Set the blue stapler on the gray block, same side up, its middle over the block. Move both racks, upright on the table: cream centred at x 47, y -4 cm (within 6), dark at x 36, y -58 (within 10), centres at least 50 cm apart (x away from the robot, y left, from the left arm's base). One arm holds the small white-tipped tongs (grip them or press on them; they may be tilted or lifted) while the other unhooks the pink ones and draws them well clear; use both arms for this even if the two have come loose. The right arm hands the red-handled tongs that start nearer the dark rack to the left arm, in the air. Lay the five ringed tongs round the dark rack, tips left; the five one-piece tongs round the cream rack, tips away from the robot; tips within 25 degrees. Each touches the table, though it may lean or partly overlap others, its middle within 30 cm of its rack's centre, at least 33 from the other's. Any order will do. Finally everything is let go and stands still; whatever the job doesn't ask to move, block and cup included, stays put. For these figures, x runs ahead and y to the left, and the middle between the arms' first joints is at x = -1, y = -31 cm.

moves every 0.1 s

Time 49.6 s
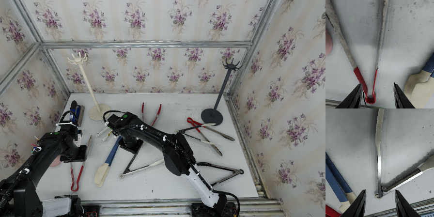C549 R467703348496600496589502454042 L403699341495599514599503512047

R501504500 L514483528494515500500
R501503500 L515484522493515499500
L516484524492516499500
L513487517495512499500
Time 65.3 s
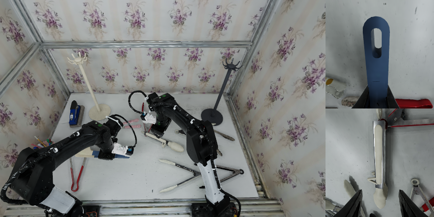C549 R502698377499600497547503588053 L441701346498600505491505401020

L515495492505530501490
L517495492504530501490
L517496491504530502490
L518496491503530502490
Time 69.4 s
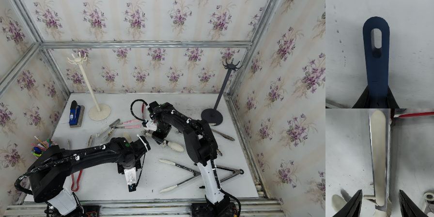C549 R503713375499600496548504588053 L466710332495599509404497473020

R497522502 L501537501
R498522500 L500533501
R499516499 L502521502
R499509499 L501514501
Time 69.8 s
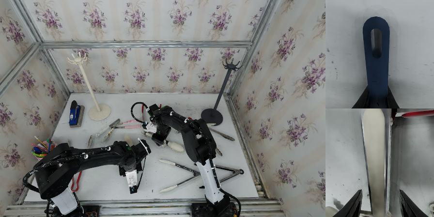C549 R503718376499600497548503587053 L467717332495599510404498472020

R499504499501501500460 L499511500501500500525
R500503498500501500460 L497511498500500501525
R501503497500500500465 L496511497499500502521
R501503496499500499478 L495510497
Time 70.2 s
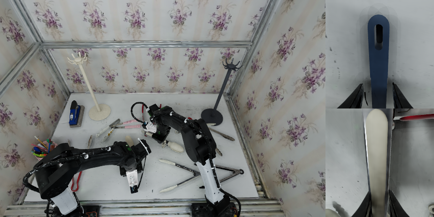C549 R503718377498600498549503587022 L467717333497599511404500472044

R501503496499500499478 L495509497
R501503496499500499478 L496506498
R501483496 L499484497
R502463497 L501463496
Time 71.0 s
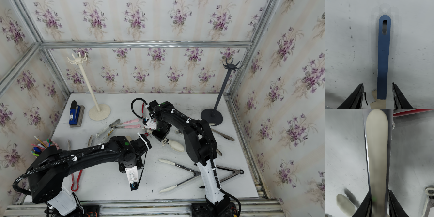C549 R504710375499600495557504582022 L468705333497599511405501469044

R515470492501525501490 L481483520499477499500
R517476493501528501490 L483487526500473497500
R518479493500529501490 L487487529501472495500
R516479494501530501490 L489490529501472494500
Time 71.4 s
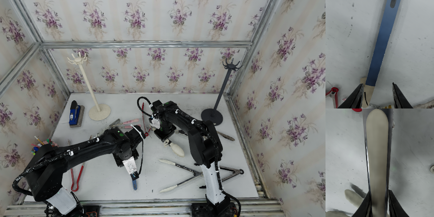C549 R509708371499600493576505565022 L462702341496599511415503447044

R515478495502530501490 L489492529500472494500
R514478495503530501490 L490492530500472494500
R515478496503530501490 L491491531500472493500
R515479497503530501490 L492491531501472492500
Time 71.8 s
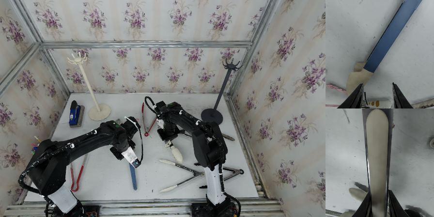C549 R513706367498600492590505544022 L458702349497599510430505428044

R515479499503530502490 L492492530501472492500
R514480498503530501490 L492492531501472492500
R514480498504530501490 L493492533501471492500
R513480498504530501490 L493492534501471492500
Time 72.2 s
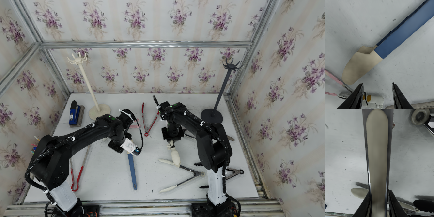C549 R518705364497600491599504513022 L453701359500600510455509411044

R514481497504530501490 L493492534501471492500
R514481499504531502490 L492492533501471491500
R514482498504531501490 L491492533501471491500
R514482499504530501490 L491492533501471491500
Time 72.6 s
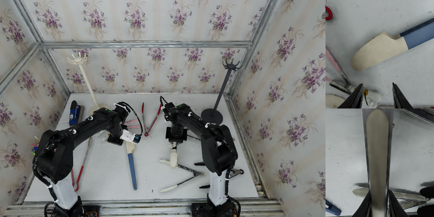C549 R522704361496600492599502483022 L449701368503599510482511402044

R513482499504530501490 L492493534500471491500
R514483499504530501490 L492493534500471492500
R514483498505530501490 L491493533500471492500
R514484498505530501490 L490493531499471492500
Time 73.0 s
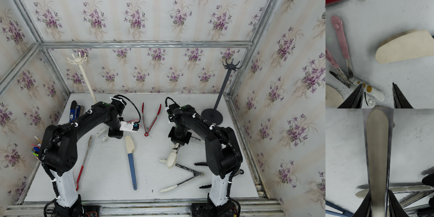C549 R526703358495600493590501456022 L445701379506599512509511401044

R514484498505530501490 L489494530499471492500
R514484499504530500490 L488494531499471491500
R514485499504530500490 L488495531498471491500
R515485499504530500490 L488494531498471491500
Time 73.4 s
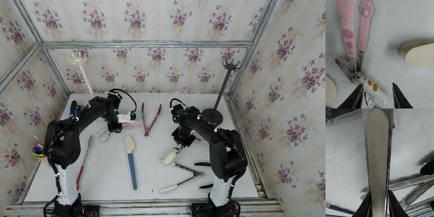C549 R529703356494600494573500432022 L441701388509599513536509407044

R516486497504530500490 L489494531498471492500
R516485498504530500490 L489495529498471492500
R515486498504530499490 L488495529498470492500
R515486498504530499490 L487495530498470491500
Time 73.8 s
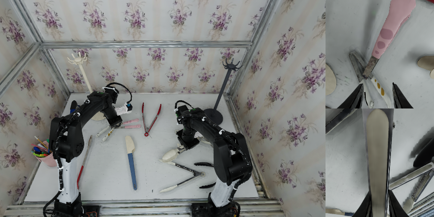C549 R533702354494600495551499414022 L437702397511598514559504420044

R515487497504530499490 L487495530497470491500
R515487497504528499490 L487495528497472492500
R512487500504522499490 L491495520497478493500
R511487501504519499490 L492496515497481494500
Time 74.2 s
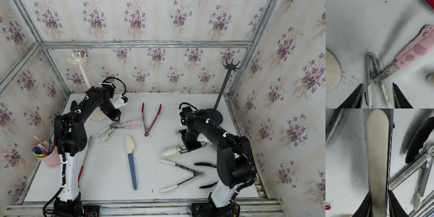C549 R536702352494600497527498404022 L434702405514598515577499436044

R510488501504516499490 L493495513498483495500
R510488500504515499490 L493495514499485495500
R509488501504512499490 L492496513499486495500
R508487502504510499490 L492496511499488496500
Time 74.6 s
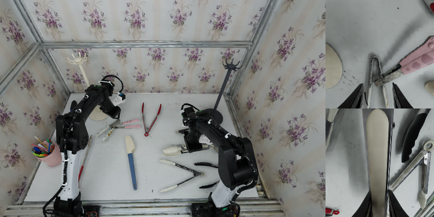C549 R537702351494600497513498401022 L433702408515598515584495446044

R509488501504512499490 L494496509499491497500
R510488500504514498490 L496495506500494498500
R512488499504516498490 L497495504500496498500
R510488500504514498490 L497495503501497498500
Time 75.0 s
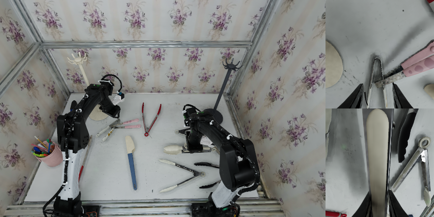C549 R539701350494600498501498400022 L432702409515598514586494450044

R509488502504510498490 L497495504501497498500
R506488503504505498490 L497495504501497498500
R506489503504503498490 L497495504
R505489503504501498490 L497496503
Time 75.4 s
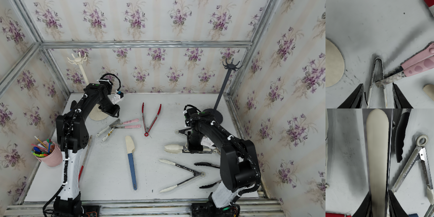C549 R539701350494600498495498400022 L432701409516598515587493452044

R505489503504501498490 L499499501
R505490503503500499490
R504492502
R502495501
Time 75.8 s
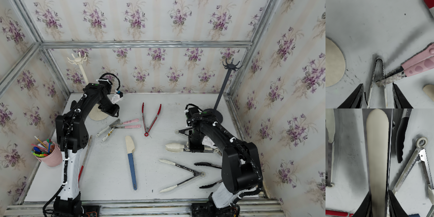C549 R541700350495600501493501400022 L431701410517597515588493452044

R500496501
R499497501
R499498501
hold
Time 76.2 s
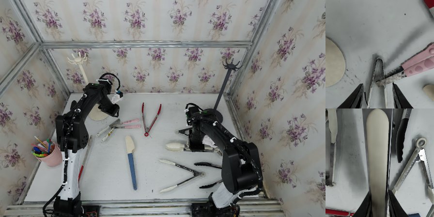C549 R541699351495600502493501400022 L431701410517597515588493452044

hold
hold
hold
R499515500 L501515500496500501490
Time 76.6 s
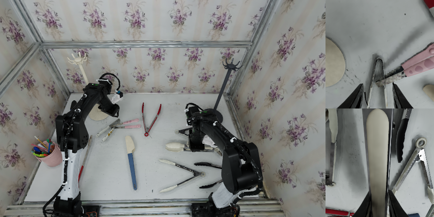C549 R541699351495600502494501400022 L431701410517597515588493452042

R499529500 L501528500493500502490
R499541500 L502539500492499502494
R499547501 L503543498493499502500
R498544504 L503533499496499502500
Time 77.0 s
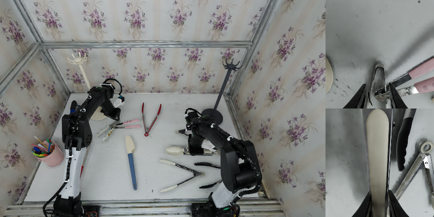C549 R541708349496600500494500400022 L431713410516598508588490454034

R498541506 L503526502
R498533506 L503522503
R498529505 L504522502
R498521503 L503516501
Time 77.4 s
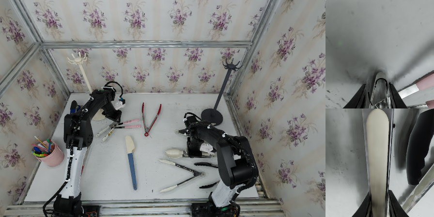C549 R541716350495600502494501400021 L432718411516599507589489455034

R499515501 L503511500
R499512500500500500525 L502507499501501501466
R500511498499500500525 L501505498500501501466
R500511496498500499521 L501505497500501502479
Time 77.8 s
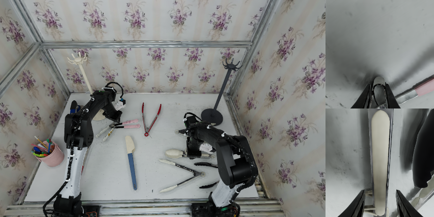C549 R540716352495600504494503400045 L432719411516598508589489455021

R500511495 L501505497500501502479
R501510495 L501505497500501502479
R501507497 L501505497
R501488499 L501502497
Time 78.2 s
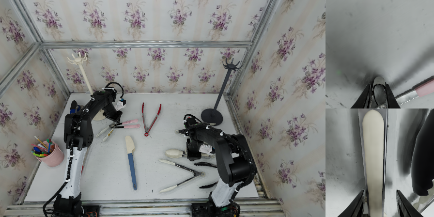C549 R541719351495600501494501400045 L432719411514599509589491454021

R500470500 L500500497
R500461500 L500498497
R500451501 L500498497
R501448497 L500499497
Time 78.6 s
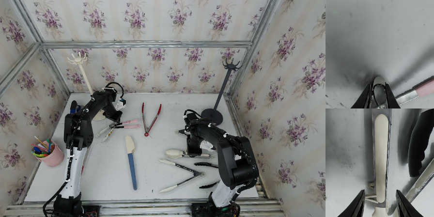C549 R540710353495600503494503400045 L432719411514599509589491454021

R502454494 L500499497
R499459494499496501517 L500498497
R497464495499492503516 L500499497
R491472500500485506509 L500499497
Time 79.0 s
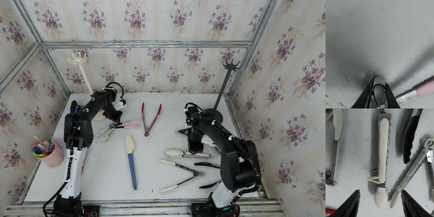C549 R540700353494600503498503400061 L432719411514599509589491454021

R485479504502480509500 L500499497
R480486506504476511500 L500499497
R478490508505474512500 L500499497
R476490512507473513500 L500499497
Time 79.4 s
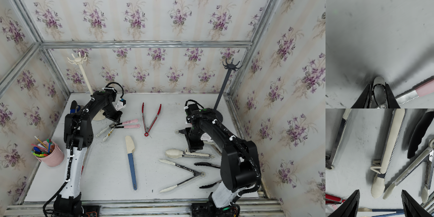C549 R536697354486599503518505402061 L432719411514599509588491454021

R475490516509473513500 L500499497
R474491519510473513500 L500499497
R474492520511473513500 L500499498
R474492520512472513500 L500499498
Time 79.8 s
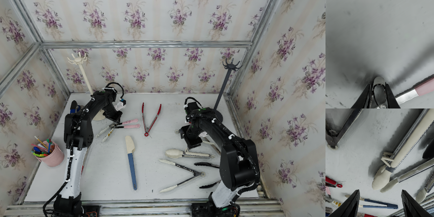C549 R531697357475597504540514410061 L432719411514599508588491454021

R473491520513472513500
R473490521514473513500
R473490522515473513500 L500499502
R473489522516473513500 L500499503
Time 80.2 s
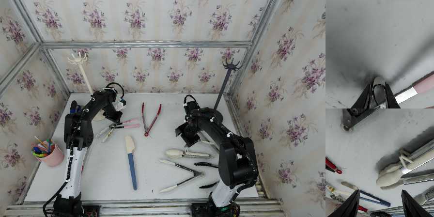C549 R527698361466594505557525421061 L432719410514599507588491454021

R472489522517473512500 L500499502
R472488523518474512500 L500499503
R471488523518474512500 L500499503
R470488523519474512500 L500499503
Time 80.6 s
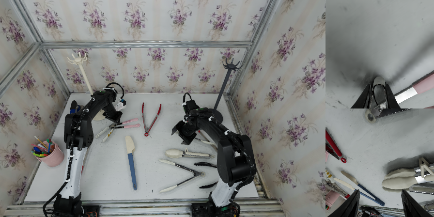C549 R522698365457590507570538440061 L432719410514599507588491454021

R470487523519473512500 L500499503
R470487523520473512500 L500499503
R470486523520473512500 L500499503
R469486522521474512500 L500499503
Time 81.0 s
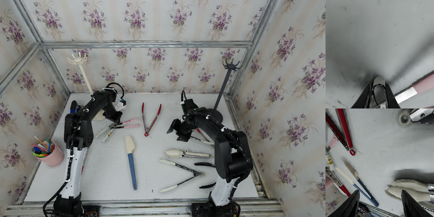C549 R516699370448585507579551466062 L432719410514599507588491454021

R469485522521474512500 L500499503
R468485522522474512500 L500499503
R468484523522474512500 L500499503
R469484523522474512500 L500499503
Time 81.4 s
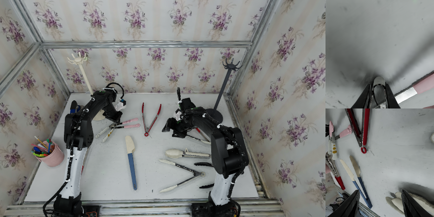C549 R510700375441580507580560492062 L432719410514599507588491454021

R469484523523474511500 L500499502
R469485522523474511500
R468485521523474511500
R468484520524474512500
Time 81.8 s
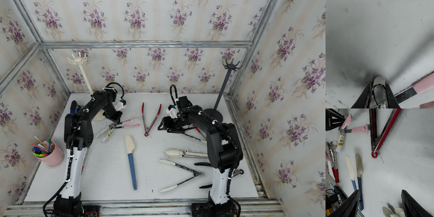C549 R504700381435575506575564519062 L432719410514599507588491454021

R468484520524474512500
R469484519524475512500
R468484520524475512500
R468484519524475512500
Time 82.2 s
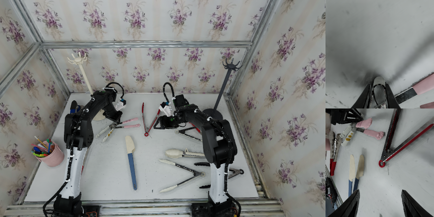C549 R497701386429570504564562545062 L432719411514599508588491454021

R468484519524475512500
R469484518524475512500
R469484517524475512500
R470485516525476512500
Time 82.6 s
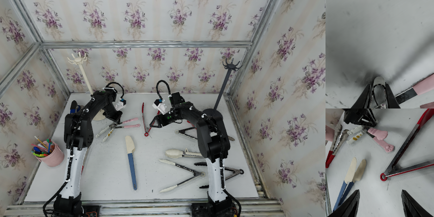C549 R490701392424566501549555568062 L432719411514599508588491454021

R469485515525476513500
R476485510519482511500
R477484510518483511500
R479484509517484511500
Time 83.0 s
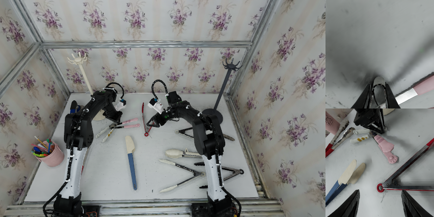C549 R485701396421561499534545582062 L432719410514599508588491454021

R478484510517484511500
R482486506513488509500
R484487504511489509500
R484486504510490509500
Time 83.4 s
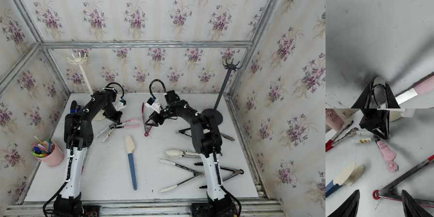C549 R482701398419559498525538589062 L432719410514599508588491454021

R483486507511489509500
R483487506511489509500
R483487505511489509500
R486487502509491508500
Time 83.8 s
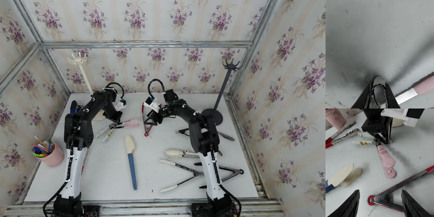C549 R479701401418557497518531593062 L432719410514599508588491454021

R488487501507493508500
R490487501505494507500
R491487501504495507500
R491487500503495506500
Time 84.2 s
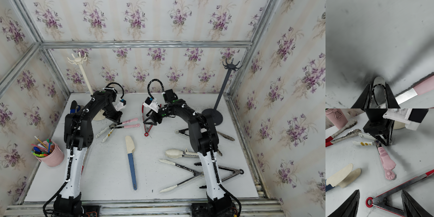C549 R478700401417556497515529595062 L432719410514599508588491454021

R492488500503496506500
R493489500503496505500
R495493499501497504500
R497496500
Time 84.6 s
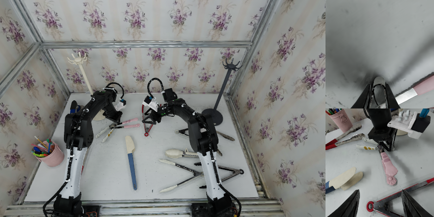C549 R476697401415552495511527596062 L432719410514599508588491454021

hold
hold
hold
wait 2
R490508505505495503500
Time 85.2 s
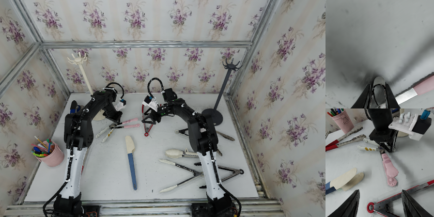C549 R476697401414551494509527596062 L432719410514599508588491454021

R479515509509489506500
R470521512512485509500
R469522509512484510500
R478513504509488509500
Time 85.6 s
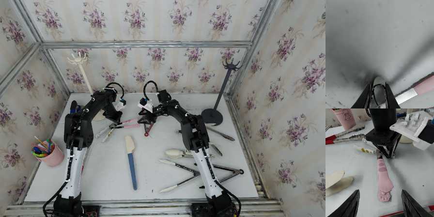C549 R467704406412546489497518598062 L432719410514599508588491454021

R483508501507491507500
R487505501506494506500
R487505502506495505500
R488509501504496504500
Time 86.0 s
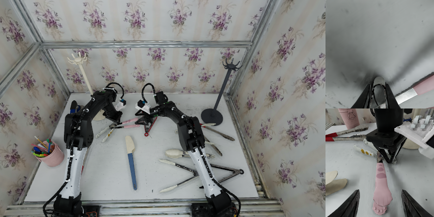C549 R462707407410541485488511599062 L432719410514599508588491454021

R491508500502497503500
R493506500501498502488
R495504500501499501488
R495504500501500501493
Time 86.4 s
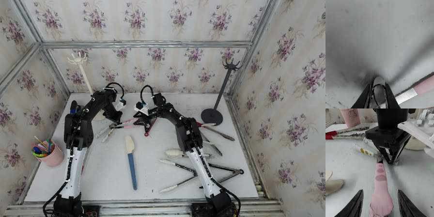C549 R459710407410539483485508599050 L432719410514599508588491454021

R495505499
R495508499
R497511498
R499512498496501498500
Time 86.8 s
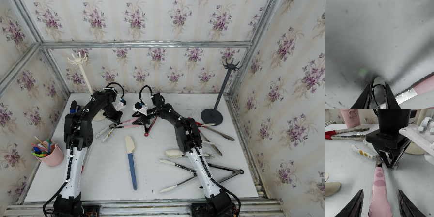C549 R457710407409538484484504599050 L432719410514599508588491454021

R501511498496501498500
R502509499496501498500
R502506499496501498500
R501504499497501498500
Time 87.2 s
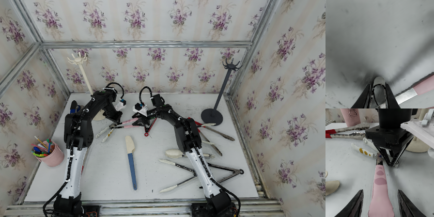C549 R457712406409538483484506599050 L432719410514599508588491454021

R501504499497501498500
R501502500498501499500
hold
hold
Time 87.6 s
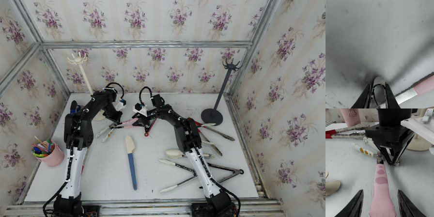C549 R457712406409539483484508598050 L432719410514599508588491454021

hold
R500501501500501499460
R500501501500501499460
R500501500500501500468
